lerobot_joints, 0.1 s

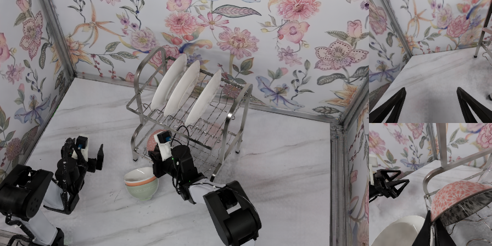R joints 41 115 61 34 -17 9, 377 93 120, 48 82 -32, 79 -56 -25, 5. L joints -2 91 11 71 -8 9, 363 323 112, 98 13 -16, 10 -98 -18, 94. Camera -251 -175 1204, 58 14 -80, 24 -97 0
{"right_j1.pos": 41.4, "right_j2.pos": 114.7, "right_j3.pos": 61.3, "right_j4.pos": 34.0, "right_j5.pos": -17.0, "right_j6.pos": 9.3, "right_grip.pos": 6, "left_j1.pos": -1.6, "left_j2.pos": 91.1, "left_j3.pos": 11.0, "left_j4.pos": 70.6, "left_j5.pos": -7.8, "left_j6.pos": 9.0, "left_grip.pos": 100}

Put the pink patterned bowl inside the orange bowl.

{"right_j1.pos": 41.4, "right_j2.pos": 114.1, "right_j3.pos": 62.0, "right_j4.pos": 36.8, "right_j5.pos": -18.4, "right_j6.pos": 9.0, "right_grip.pos": 0, "left_j1.pos": -1.6, "left_j2.pos": 91.1, "left_j3.pos": 11.0, "left_j4.pos": 70.6, "left_j5.pos": -7.8, "left_j6.pos": 9.0, "left_grip.pos": 100}
